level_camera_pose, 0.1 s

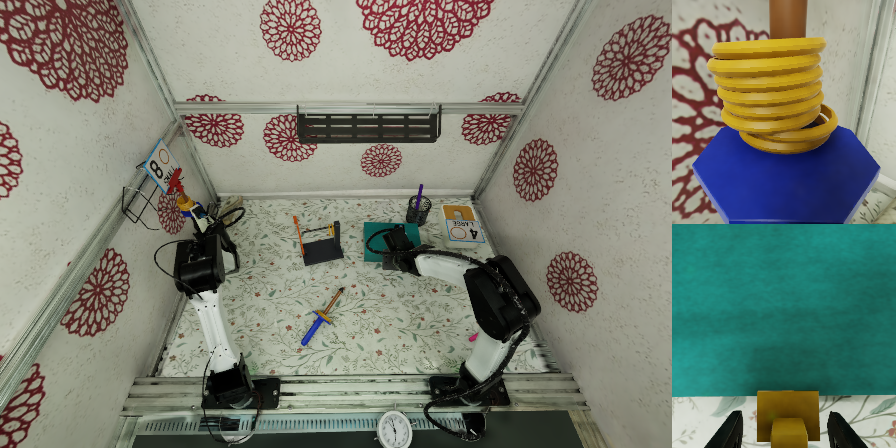R 205 826 524, 3 83 56, 100 0 -6, 51. L -490 743 643, -73 -8 68, 68 0 73, 19. Camera 885, 0 77 64, 100 0 0
R551706381503583556600500494051 L377686411427492568568500573019

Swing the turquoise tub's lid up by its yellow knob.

R551706382502582558600500496052 L375687412428493570570500572000
